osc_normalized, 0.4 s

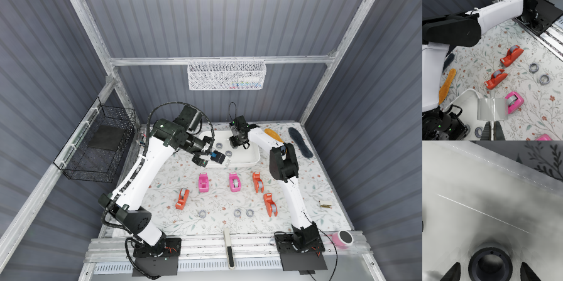R 548 -90 36, 40 16 -90, 37 -93 0, 54. L 220 30 359, -9 -77 -64, -72 49 -49, 4. Camera -121 66 886, 63 0 -77, -2 -100 -1

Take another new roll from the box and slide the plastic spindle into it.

[-0.001, -0.001, -0.034, 0.000, 0.000, 0.000, -0.14, 0.000, 0.000, 0.000, 0.000, 0.000, 0.000, 1.00]
